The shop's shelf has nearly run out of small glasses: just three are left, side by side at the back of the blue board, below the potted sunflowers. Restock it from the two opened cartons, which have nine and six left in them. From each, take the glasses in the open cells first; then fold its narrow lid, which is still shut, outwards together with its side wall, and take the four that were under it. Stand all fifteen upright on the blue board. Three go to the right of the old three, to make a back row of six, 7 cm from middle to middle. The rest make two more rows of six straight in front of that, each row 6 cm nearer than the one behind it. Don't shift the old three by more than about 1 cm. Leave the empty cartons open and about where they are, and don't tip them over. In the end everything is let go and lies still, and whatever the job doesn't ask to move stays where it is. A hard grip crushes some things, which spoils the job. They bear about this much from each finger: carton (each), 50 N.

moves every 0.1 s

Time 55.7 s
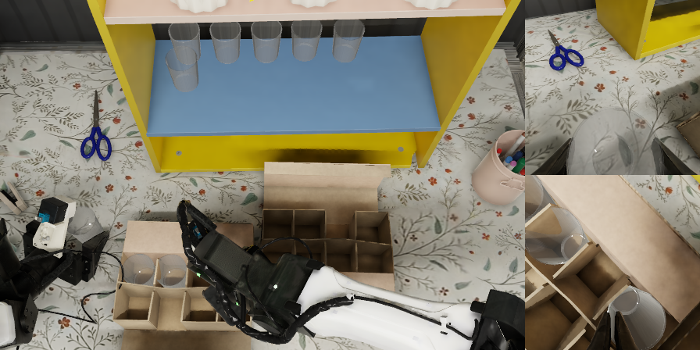C562 R483701308467588534571499571005 L422711334538548579590499457069

R496500498499500500495 L500502500499500500487
R497500498 L500502499499499500487
R498500498 L501502499499500500487
R498500498 L500502499499499500487
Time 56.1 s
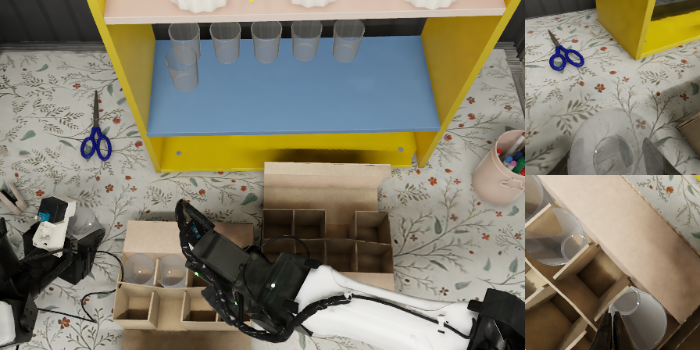C562 R483701308467588534571499571003 L422711334538549579590499457051

R498500498500500501504 L499502499499499500487
R498500498 L499501499500499500491
R498500498 L499501499500499500494
R498500498 L500501499500499500495
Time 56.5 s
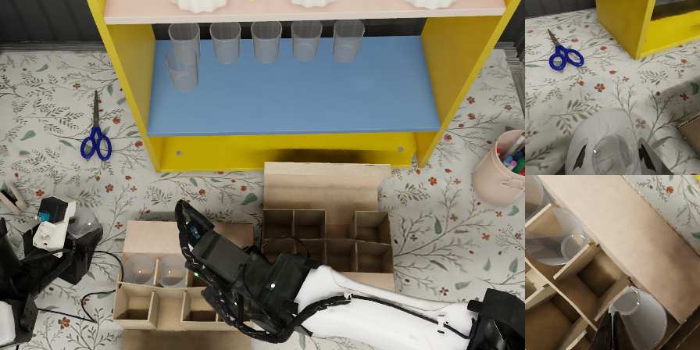C562 R482701308467588534571499571003 L422711334538549579590499457045

R497496499 L500501499500499500495
R497491500 L499501499500499500505
R498481500 L500497495496499499500
R498472500 L501492490491499498500
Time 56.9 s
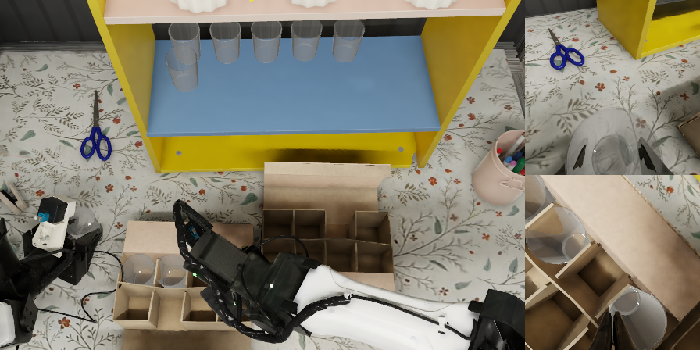C562 R483700308468588534570499571003 L422711333537549579591499458045

R499463500 L500474487488493497500
R500457499 L497459489486488497500
R501448499500501502500 L496443495489485498500
R502440498 L496438497489485499500
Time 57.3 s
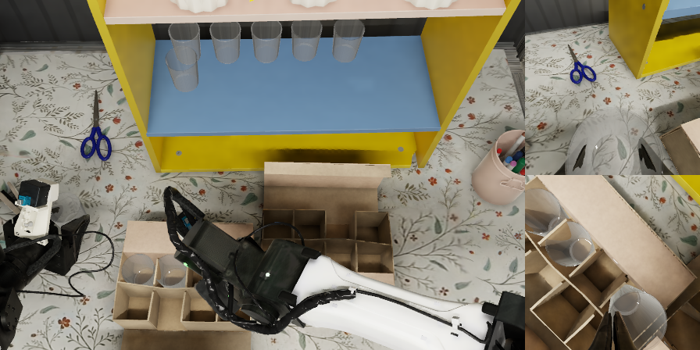C562 R482691308470590533570498571003 L421692333529551581595498468045

R518437500500502501500 L498437498490482500500
R535440501499502500500 L500436500492480500500
R556454511500504501500 L517440512498476500500
R568468521501506504500 L529445524504472501500
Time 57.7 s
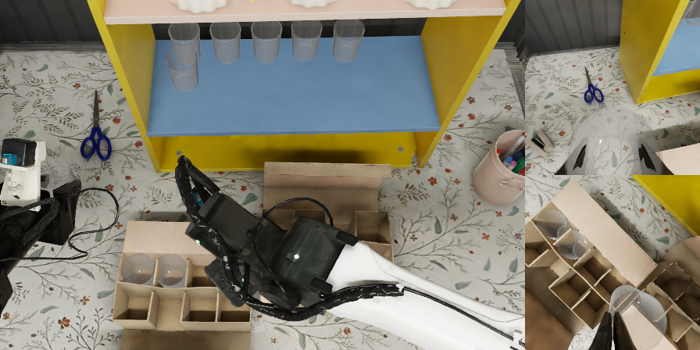C562 R487677309469589533572499570003 L424671335518552584598499480045

R579482525502507503500 L550464530505475500500
R581492521501505502500 L558476533506477499500
R578494519500503501500 L562485532505479499500
R575493518500502502500 L566484532507481498500
